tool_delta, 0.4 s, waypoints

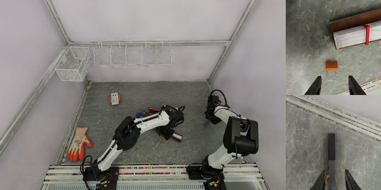R 501 830 446, 48 85 19, 42 -3 -91, 33. L 125 827 318, -2 100 -9, 77 -4 -64, 44. Camera 881, -1 78 63, 100 1 0

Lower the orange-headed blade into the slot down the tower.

R511494500504504501499 L496494513505496499502
